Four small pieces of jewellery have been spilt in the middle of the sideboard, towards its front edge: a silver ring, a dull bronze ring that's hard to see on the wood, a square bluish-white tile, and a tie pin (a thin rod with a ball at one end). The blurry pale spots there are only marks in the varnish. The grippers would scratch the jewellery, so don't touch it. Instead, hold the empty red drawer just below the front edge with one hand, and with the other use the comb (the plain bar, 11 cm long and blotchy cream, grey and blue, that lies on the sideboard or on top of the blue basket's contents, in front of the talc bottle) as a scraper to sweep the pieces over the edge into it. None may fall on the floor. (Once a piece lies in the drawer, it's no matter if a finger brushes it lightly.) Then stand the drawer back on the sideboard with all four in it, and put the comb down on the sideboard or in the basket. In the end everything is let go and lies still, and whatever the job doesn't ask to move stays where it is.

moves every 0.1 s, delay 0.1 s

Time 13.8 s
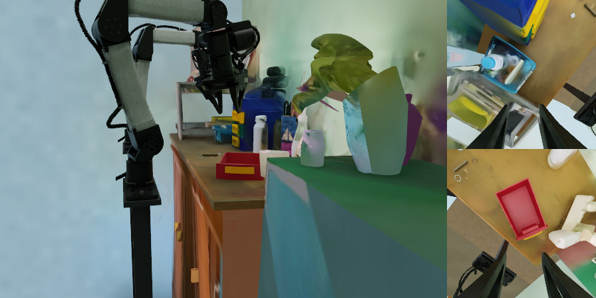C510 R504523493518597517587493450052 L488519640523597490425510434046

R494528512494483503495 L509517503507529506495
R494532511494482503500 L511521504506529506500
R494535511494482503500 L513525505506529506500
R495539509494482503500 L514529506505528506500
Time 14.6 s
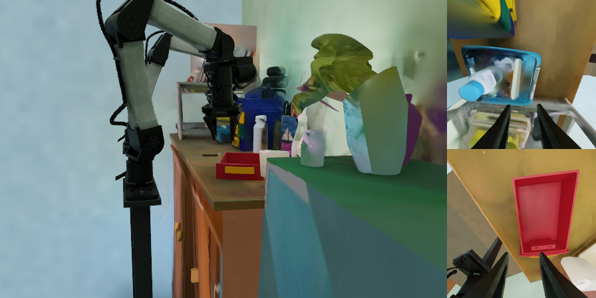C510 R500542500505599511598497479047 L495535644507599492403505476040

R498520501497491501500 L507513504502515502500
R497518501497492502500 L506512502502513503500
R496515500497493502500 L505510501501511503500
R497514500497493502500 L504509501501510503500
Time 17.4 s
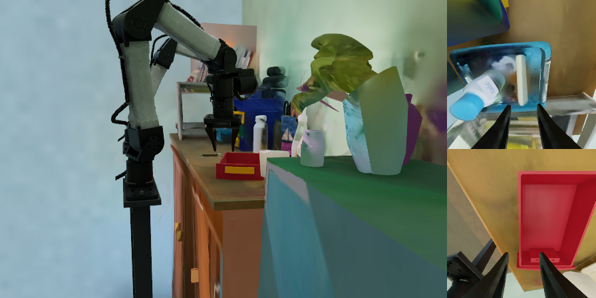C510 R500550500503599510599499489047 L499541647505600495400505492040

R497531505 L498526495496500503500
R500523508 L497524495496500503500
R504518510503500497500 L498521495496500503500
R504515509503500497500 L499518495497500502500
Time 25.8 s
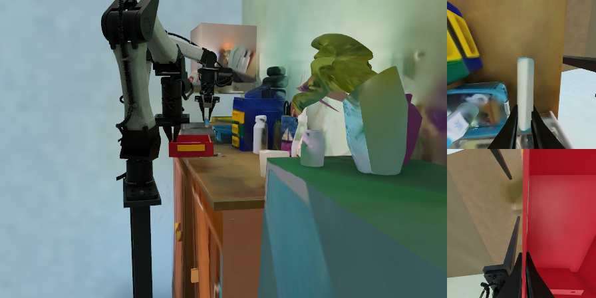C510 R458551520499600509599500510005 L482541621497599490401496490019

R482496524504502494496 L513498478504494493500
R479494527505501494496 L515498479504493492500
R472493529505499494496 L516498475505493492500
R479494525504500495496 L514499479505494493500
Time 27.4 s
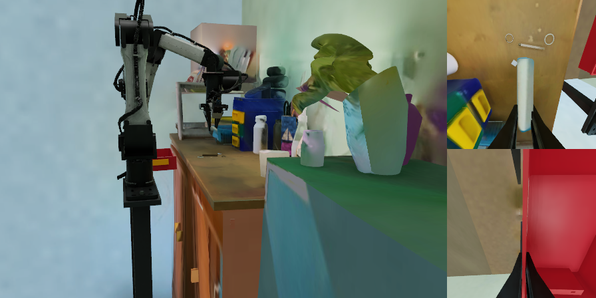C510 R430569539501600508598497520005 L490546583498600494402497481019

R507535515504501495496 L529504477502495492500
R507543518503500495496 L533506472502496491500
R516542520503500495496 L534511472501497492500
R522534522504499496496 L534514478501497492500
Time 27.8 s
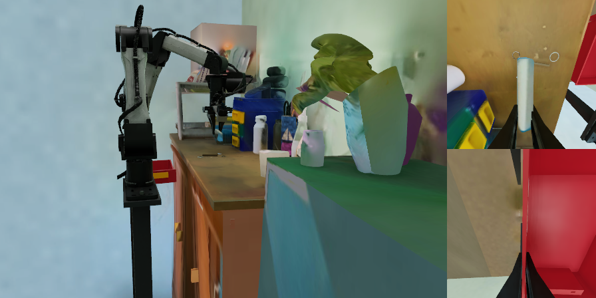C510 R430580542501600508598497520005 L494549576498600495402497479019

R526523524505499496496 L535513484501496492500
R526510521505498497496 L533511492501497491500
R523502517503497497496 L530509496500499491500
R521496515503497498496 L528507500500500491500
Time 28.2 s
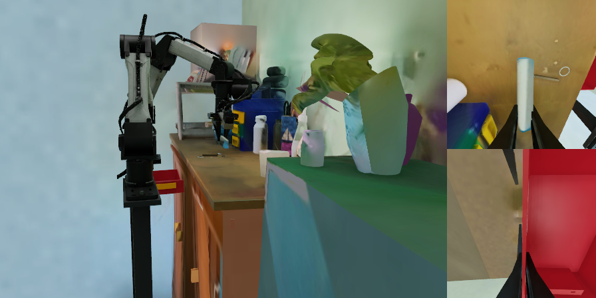C510 R436588546502600509598497520005 L499554572498600495403497477019

R518496512502498498496 L528506501500500491500
R516497507 L527505501500500491500
R513497506 L527504503500500491500
R513496506 L527504504500501491500
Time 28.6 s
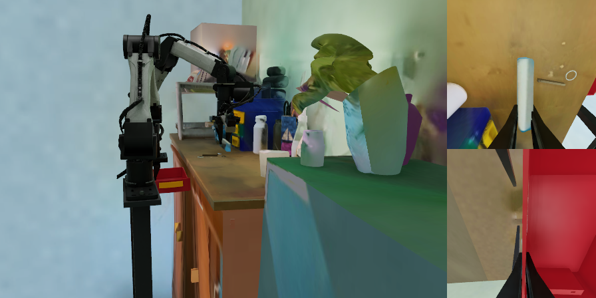C510 R441587548502599510598496520005 L500556571498600495403497476019

R511496506500498499496 L526502504500501492500
R507497503500499498496 L523501501499501492500
R504498500500501498496 L521500498498501493500
R503498499 L519499498498501493500
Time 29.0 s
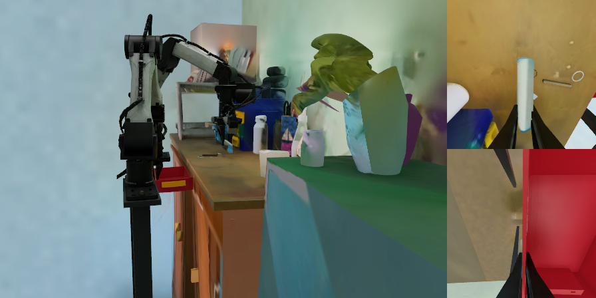C510 R442587549501599511598497521005 L502557572499600495403497476019

R503498499 L519499498498501493500
R503498499 L518499498498501493500
R504498499 L518499498499501493500
R504498499 L518499498499501493500
R504498499 L518499498499501493500
R503498499 L518499498499501493500
R503498499 L518499498499501493500
R504498499 L516499499499501494500
R504498499 L512500500499501495500
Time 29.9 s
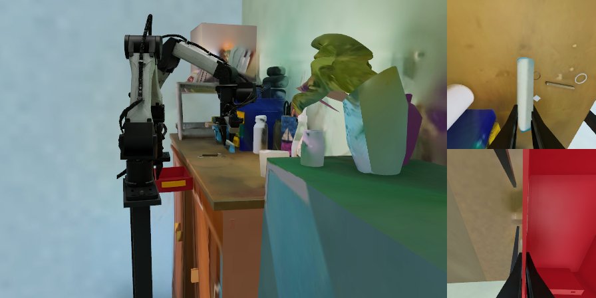C510 R442587549501599511598497521005 L504557571501600494403500476019

R504498499 L508500502500501497500
R503498499 L505500502
R503498499 L503500502
R503498499 L503501502
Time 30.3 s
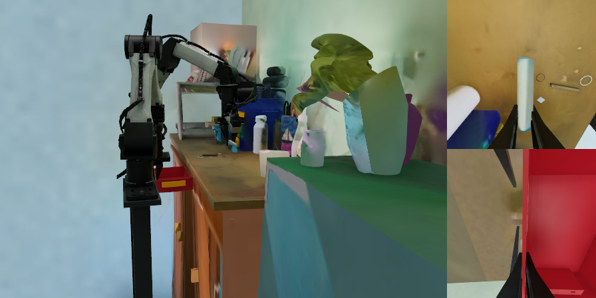C510 R442587549501599511598497521005 L506557571504600493403502477019

R504498499 L503500502
R504498499 L503500502
R504498499 L503501502
R503498499 L503500502
R503498499 L503500502
R503498499 L503501502
R503498499 L503500502
R503498499 L503500502
R503498499 L503500502
R504498500 L503501502
R503498501 L503500502
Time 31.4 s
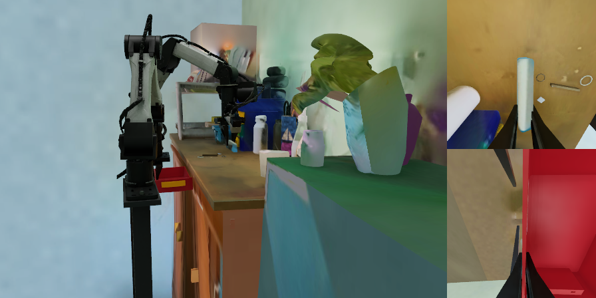C510 R442587549501599510598496521005 L506557571504600493403502477019

R503498501 L503500502
R503498501 L503500502
R501499501 L501506506
R500500500500500500496 L499513509501499498500
L498516509
L494517507
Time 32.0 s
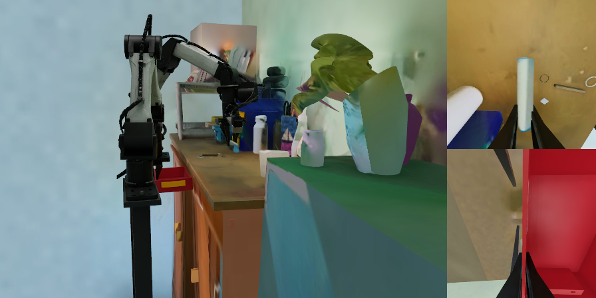C510 R442587549502599510598496521005 L507558571505600492403503477019

L496510504
L497508503
L495508503
L493507504
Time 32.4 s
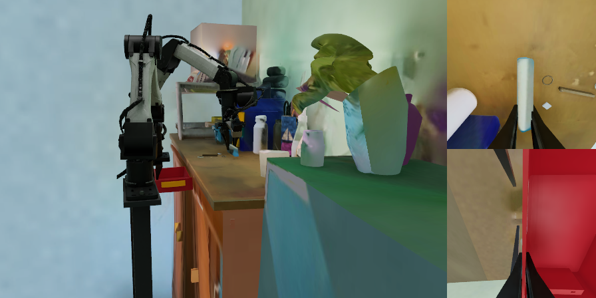C510 R442587549502599510598496521005 L507561572506599492403504477019

L490505503
L487502503
L482499502
L477498502
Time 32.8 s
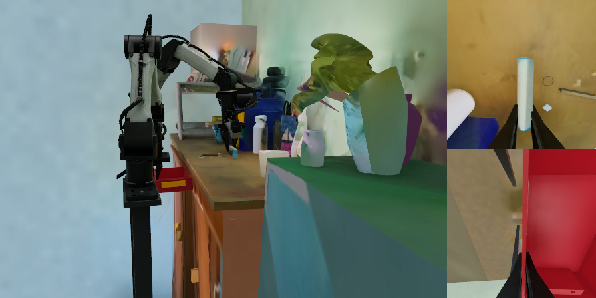C510 R442587549502599510598496521005 L507562572507599492403505477019

L467498501
L459498500503500502500
L453498497502500503500
L453498496502499502500
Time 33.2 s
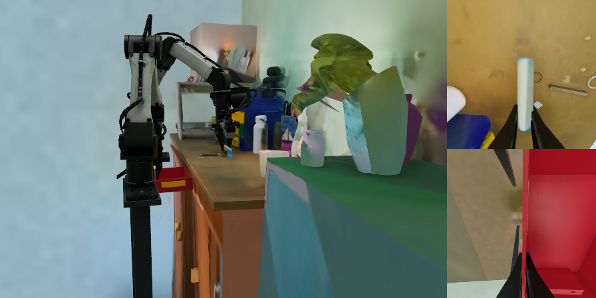C510 R442587549502599510598496521005 L501562572507599492403505478019

L456497496
L457497497501497501500
L458497497501497501500
L458497497501497500500
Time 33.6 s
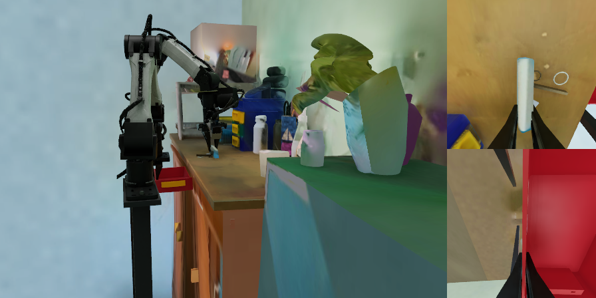C510 R442587549502599510598496521005 L489562571506600493402504479019

L458497497
L458496497
L460496497500497500500
L463496498500497499500
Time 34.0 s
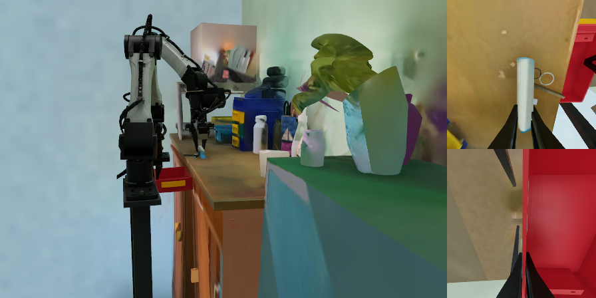C510 R442587549502599510598496521005 L478562569505600494402503480019

L465496498500496499500
L466496498500496498500
L475484498499497499500
L485475498499497500500
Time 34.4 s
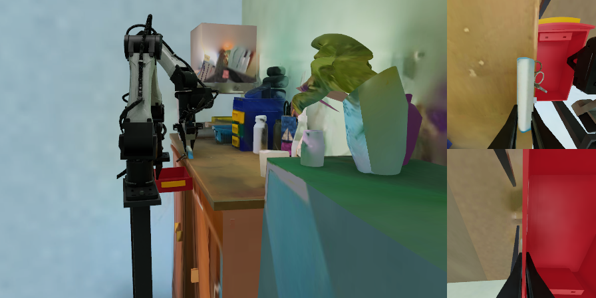C510 R442587549502599510598496521005 L468562567504600494402503480019

L492470500
L493473500
L496477502499499501500
L498482504
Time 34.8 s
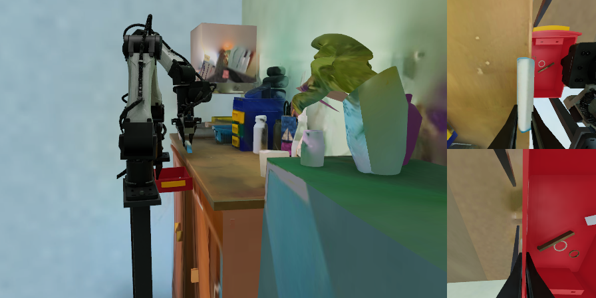C510 R442587549502599510598496521005 L468557566505600493402503479019

L500484504499499502500
L502486504
L501489505
L499491505500501504500
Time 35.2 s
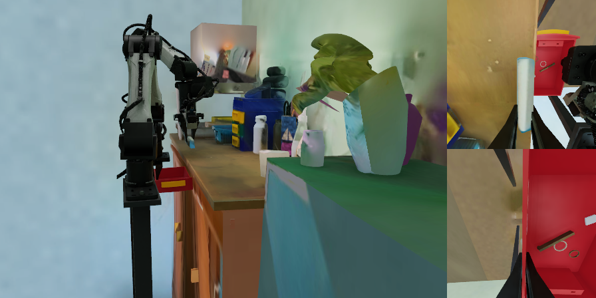C510 R442587549502599510598496521005 L470553566506600492403504478019

L497494504501502504500
L496498502501501503500
L495501501501499501500
L495501502
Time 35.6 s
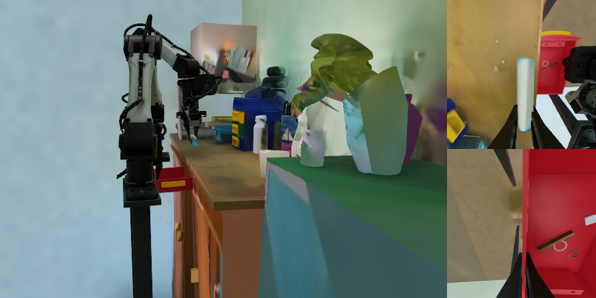C510 R442587549502599510598496521005 L472552567506600492403504478019

L495501502
L495501502
L494501502
L495501502
L495501502
L495501502
L495501501
L495501502
L495501502
L495501502
L495501502
L495501502
R485502497501501499496 L496501509
R471504494 L497501516
R471504494502502499496 L498500516500501501500
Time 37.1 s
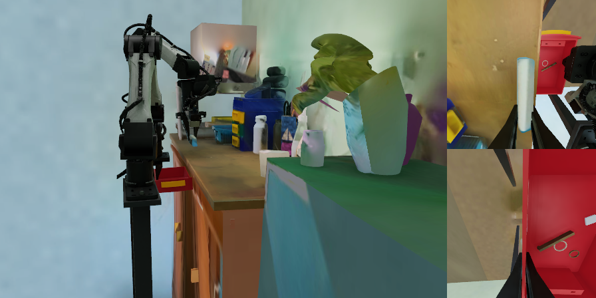C510 R441587549503599510598495520005 L472552567504600493403503477019

R471491492 L501496518
R478478492500503500496 L502493519498503499500
R485476496501503500496 L500493515498504499500
R489466496 L499493514498504499500
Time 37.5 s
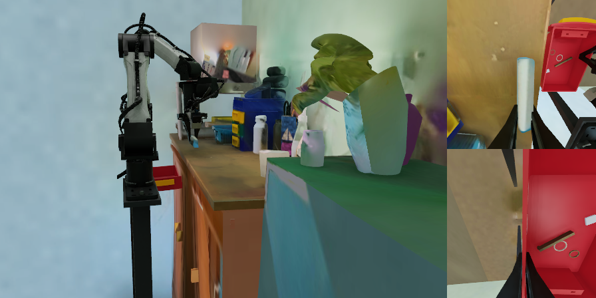C510 R433585547504599511598494520005 L472553573504600494403502475019

R491461498499501500496 L498494513498505500500
R493454498 L497495515497504500500
R494450499 L498494516497504500500
R495450496 L497494515497504500500
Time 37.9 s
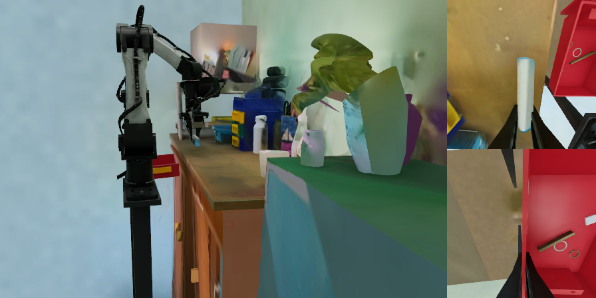C510 R432573547504599512598493518005 L473553578504600494403502475019

R496451493 L498494513498504500500
R502454488496499500496 L497495514498504501500
R509456483496499501496 L496495516498504501500
R512464482496500501496 L495495515498504501500
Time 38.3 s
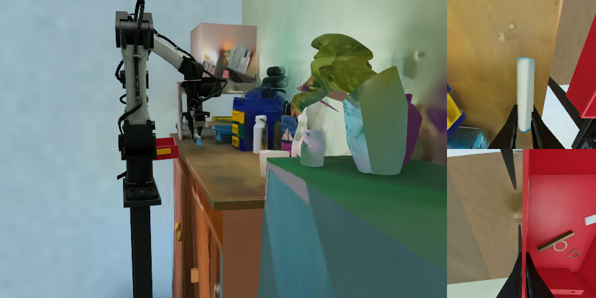C510 R432558547504599512598493517005 L474553582504600494403502475019

R521474478497500502496 L494495515498504501500
R527481477498500503496 L495495514497504501500
R526488478498500504496 L495495513497504502500
R526497472497500505496 L495495513498504502500
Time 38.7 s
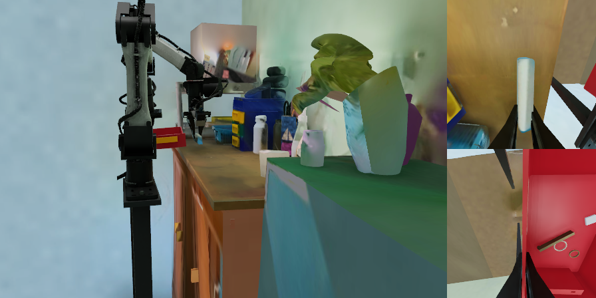C510 R440549542505599513599493513005 L475553587503600493403502475019

R525504470496499506496 L495495513498505501500
R525507468497499507496 L496495513498504501500
R525506469498499507496 L496496513497504501500
R523504471498499507496 L496496513497504501500
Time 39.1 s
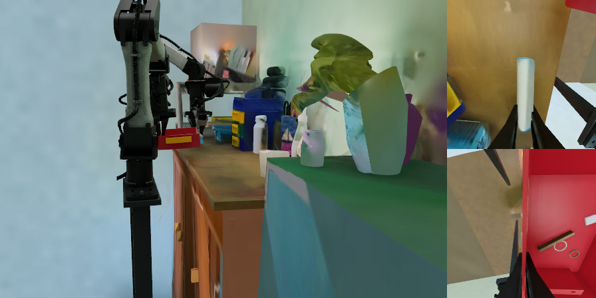C510 R453549533506599510599493508005 L476553592503600493403501475019

R522504472498499507496 L495496513497504501500
R523504471498499507496 L495498511498504501500
R523504469498499508496 L495500508498504501500
R522504470498499508496 L495501507498504501500
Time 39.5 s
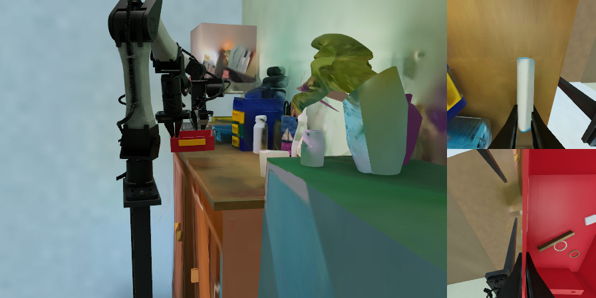C510 R465549525505599509600495502005 L476553596503600493403501475019

R522503472499498508496 L497503506498504501500
R522504473500498507496 L499505505497503500500
R520504475501498507496 L500507503497503500500
R521504476501498507496 L502509502497503499500
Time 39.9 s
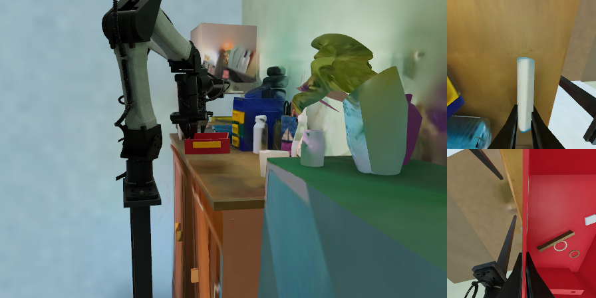C510 R477549515504600507600496495005 L476554599502600493403500476019

R522504478502497507496 L504510502497503499500
R522504480502497507496 L505511502497503499500
R523506482503497507496 L505513501498503499500
R524507485503497508496 L504513500498503499500
